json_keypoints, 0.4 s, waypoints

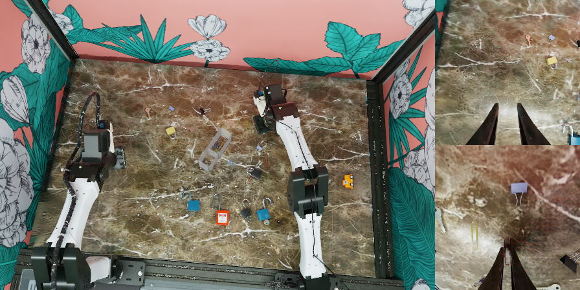R 529 -148 16, 21 15 -97, 40 -91 -6, 9. L 353 324 127, 48 3 -88, 15 -99 5, 29. Camera 61 -17 1226, 30 2 -95, 8 -100 0
{"right": {"points": [504.7, -166.8, 131.9, 523.6, -135.1, 16.8, 535.2, -161.8, 15.0]}, "left": {"points": [296.4, 320.7, 232.3, 357.1, 299.9, 128.0, 349.7, 348.6, 125.6]}}

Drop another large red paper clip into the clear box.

{"right": {"points": [443.1, -98.0, 246.9, 481.3, -63.8, 137.7, 475.1, -87.5, 131.0]}, "left": {"points": [296.5, 320.7, 232.5, 357.3, 299.7, 128.2, 349.8, 348.8, 125.8]}}
